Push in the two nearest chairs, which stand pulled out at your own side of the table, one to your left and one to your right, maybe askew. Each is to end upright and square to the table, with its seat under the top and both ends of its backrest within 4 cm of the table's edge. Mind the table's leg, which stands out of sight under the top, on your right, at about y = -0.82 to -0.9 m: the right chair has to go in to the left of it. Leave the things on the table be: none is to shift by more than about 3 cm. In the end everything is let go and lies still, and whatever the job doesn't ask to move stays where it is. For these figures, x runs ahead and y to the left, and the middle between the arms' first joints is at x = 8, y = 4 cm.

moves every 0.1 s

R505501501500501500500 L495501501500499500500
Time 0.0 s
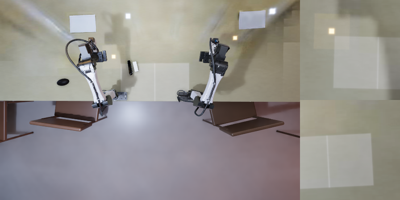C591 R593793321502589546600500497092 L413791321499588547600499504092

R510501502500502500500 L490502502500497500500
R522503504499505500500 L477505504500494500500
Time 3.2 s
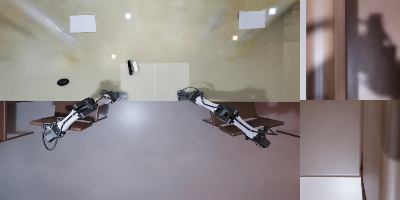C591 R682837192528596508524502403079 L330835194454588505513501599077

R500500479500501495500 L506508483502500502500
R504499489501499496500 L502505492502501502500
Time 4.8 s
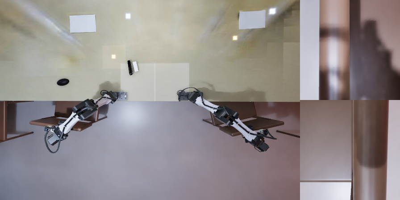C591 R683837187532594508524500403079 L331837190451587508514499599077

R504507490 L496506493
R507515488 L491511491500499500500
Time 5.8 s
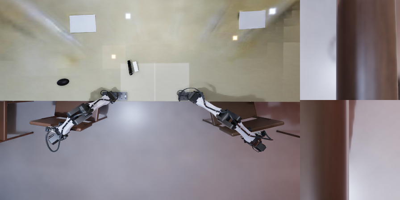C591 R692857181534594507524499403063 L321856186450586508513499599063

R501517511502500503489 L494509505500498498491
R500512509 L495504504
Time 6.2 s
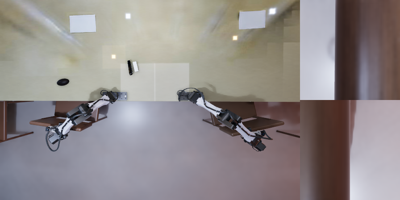C591 R692858181534594508525499403058 L320857186450587508513499599058

R498510509502501503500 L497501505
R499509509502500502500 L497500504
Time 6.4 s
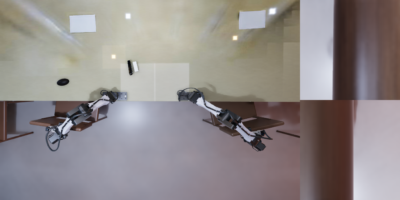C591 R692859182533594508524500403058 L320857187451587507512499599058

R499507507 L498500504
R499504504 L499500502
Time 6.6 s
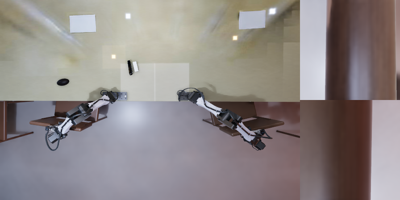C591 R692860183532594509525501403058 L319857188451587507512499599058

R499502502
hold
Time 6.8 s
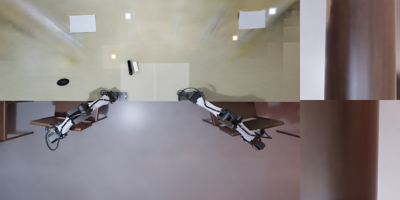C591 R692860183532594509524501403058 L319857188452587507512499599058

hold
hold
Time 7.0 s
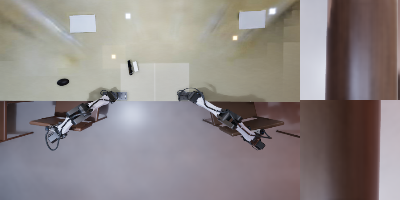C591 R692860183532594509524502403058 L319857187452587507512499599058

hold
R500499500499500500460 L499499500500500500460
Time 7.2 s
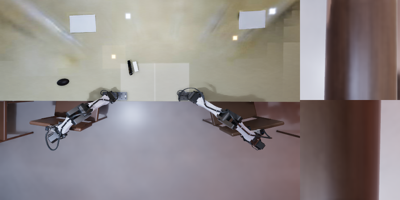C591 R692860184532594510524502403048 L319858188452587507512499599048

R500499500500500500460 L499499500500500500460
R500498499499500500472 L499499500500500500473
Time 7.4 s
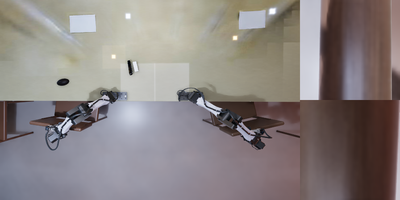C591 R692860185531594511525503403031 L319858188452587508512498599031

R501499496498501500479 L499499498499500500480
R500499496498501500479 L499499498499500500480
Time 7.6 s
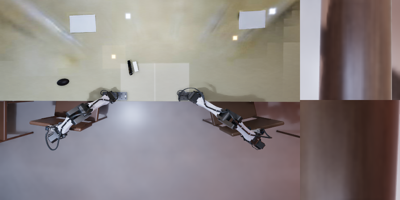C591 R692860185531594511525503403031 L319858188452587508512498599031

R500499496498501500479 L499498498499500500480
R503485494496496496490 L493487504500501504490
R506471491494492493490 L487475511500501508490
R506459493492488489490 L482464518501502511490
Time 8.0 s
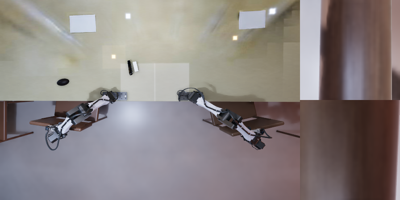C591 R692860185531594511525503403031 L319858188452587507512498599031

R507448494491484486490 L478454525502503515490
R504444497489480485490 L476449535503503516490
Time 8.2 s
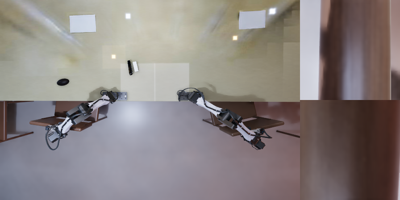C591 R692860185532594511526502404031 L319858188451587506512499599031

R502440498488477483490 L474444544505504517490
R496443500488474484490 L475445555507504516490
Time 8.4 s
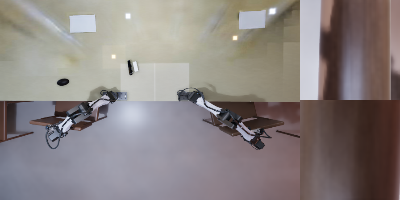C591 R691860185533594510527501404031 L319858190450587505510500599031

R490446502488471486490 L475445563509505516490
R486447501488472486490 L478446565510505516490
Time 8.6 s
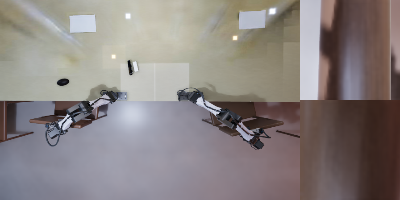C591 R690860185533594510529500404032 L319858194451587504508500600031

R483448501488474487490 L480446565510505517490
R480449502489475487490 L482447565509506517490
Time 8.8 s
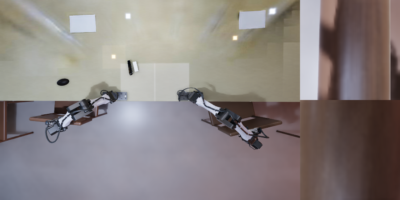C591 R687860185534594510531499405032 L319858200450587503507500600031

R479450502490477487490 L483447565509506517490
R479452502490479488490 L483448565509506516490
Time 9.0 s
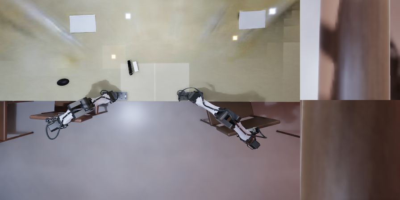C591 R683860185534594511533499406032 L320858205450587502505500600031

R479453502491481488490 L483448566509506516490
R478454503491483488490 L484448567509507516490
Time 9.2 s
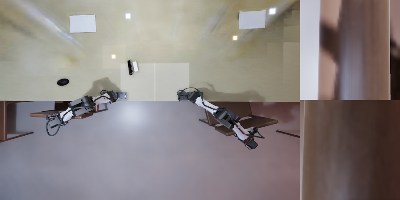C591 R680860186534594510533499406032 L321857210451587502502500600031

R478455503492484489490 L485449567509508517490
R478456505492484489490 L485450567509510517490
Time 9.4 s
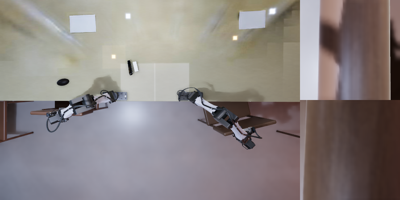C591 R676860186534593510532498405032 L322857216451587501500499600031

R479458506492484489490 L485450567509512516490
R478459507492485490490 L484451565509513516490
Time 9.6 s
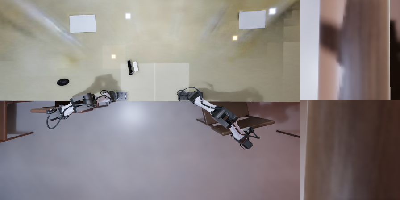C591 R673860186534593510532498405032 L322857219451587500499499600031

R478460508493485490490 L484451565509515516490
R479461509493486490490 L484452562509515516490
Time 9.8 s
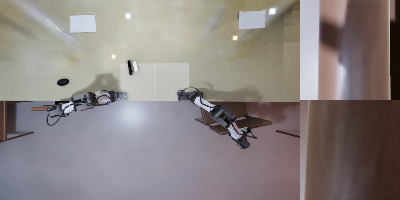C591 R668860186535593509530498405032 L322857225451587500499499600031

R479462510493486490490 L484452561509516516490
R480463511493486490490 L484452558509517516490
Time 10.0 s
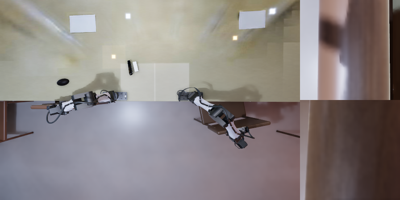C591 R664860187535593508528498404032 L322857228451587500499499600031

R481464512493486491490 L484452555509516516490
R481465513494486491490 L484452553509516516490
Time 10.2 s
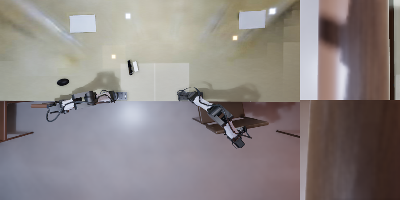C591 R661860187535593508527498404033 L322857230451587500499499600031

R481466513494486491490 L484453553510516516490
R482467513494486491490 L483453554512515516490
